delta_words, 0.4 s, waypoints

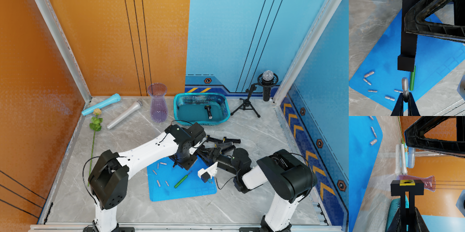R 115 794 447, -86 11 50, -8 -99 9, 16. L 43 782 386, 10 99 12, 75 0 -66, 7. Camera 900, 0 77 64, 100 -1 0

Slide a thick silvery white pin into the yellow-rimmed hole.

R left 7 up 4 near 5 tipaway 1 ccw 1 close 16 L down 1 near 1 cw 5 close 7
